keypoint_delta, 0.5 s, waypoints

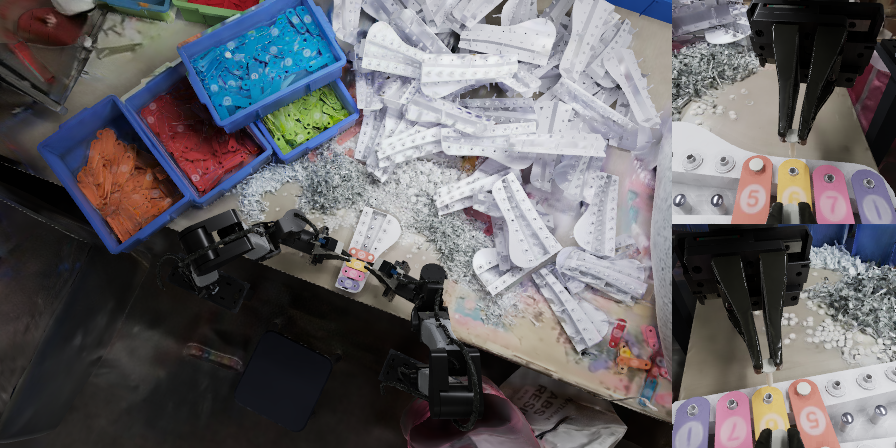R 89 1330 132, -81 33 49, 52 3 85, 9. L 29 1335 157, 91 25 -33, -33 -3 -94, 9. Camera 1408, 0 98 18, 100 0 0

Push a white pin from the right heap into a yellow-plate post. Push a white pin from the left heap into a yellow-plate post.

R500508502501499504494498494 L502503499503495503499494493
